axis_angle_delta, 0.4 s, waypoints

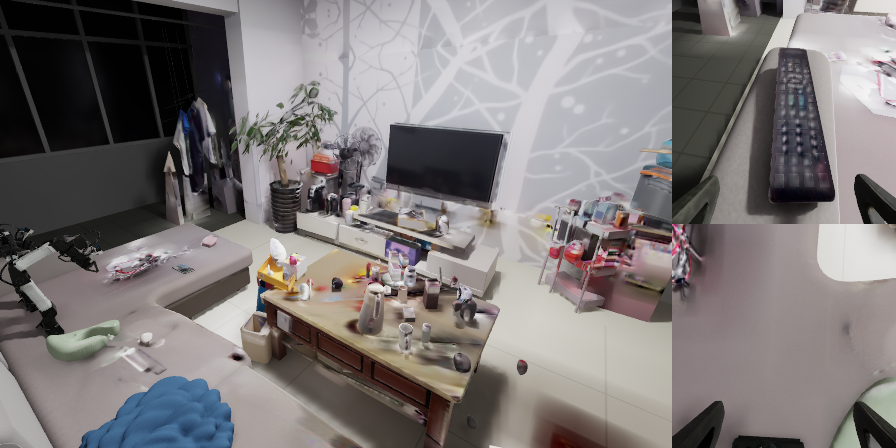R 276 -238 309, 45 3 -89, 4 -100 -1, 94. L 185 588 262, 88 16 -45, 18 -98 0, 94. Camera -233 -2478 1366, 73 55 -40, 60 -80 0

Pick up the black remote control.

left position: 2.3 -0.3 -1.4; rotation: -0.75 -0.19 -0.63 1.7; gripper: 8.8
